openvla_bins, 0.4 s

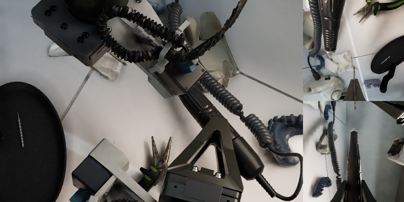R 60 32 685, 26 -86 44, 5 -44 -90, 23. L -49 -58 711, -3 37 93, -66 69 -29, 1. Camera 753, 1 -38 -93

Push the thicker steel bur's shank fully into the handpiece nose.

129 129 129 127 125 118 0 134 122 130 127 132 139 0
